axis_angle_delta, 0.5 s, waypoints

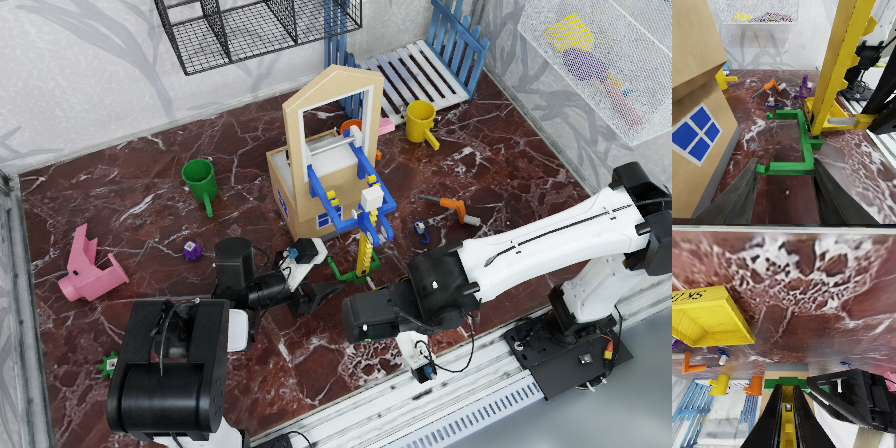R 138 -8 112, 47 2 -88, -4 100 0, 12. L 234 40 85, 3 -96 -26, -100 -3 -1, 52. Camera -105 181 857, 47 -21 -86, -40 -92 0

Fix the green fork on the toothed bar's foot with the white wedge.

right position: 0.0 0.0 0.0; gripper: 0.0
left position: 0.1 0.0 1.2; rotation: -0.30 -0.95 -0.06 0.7; gripper: 1.2
